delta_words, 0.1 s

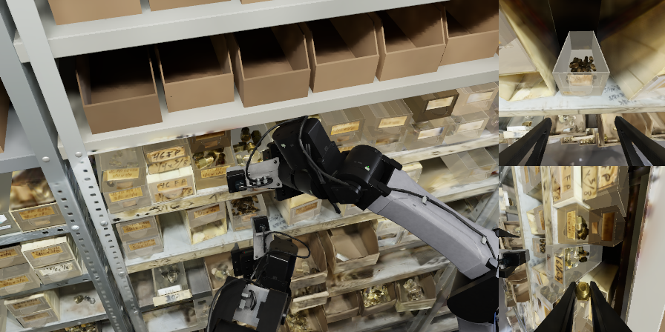R 33 655 613, -44 53 72, -15 -84 52, 21. L 19 950 622, -20 40 89, 97 -1 22, 91. Camera 979, 0 74 67, 100 0 0

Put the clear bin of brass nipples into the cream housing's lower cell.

R left 1 down 3 tipaway 0 close 21 L down 1 near 1 tipaway 0 open 1
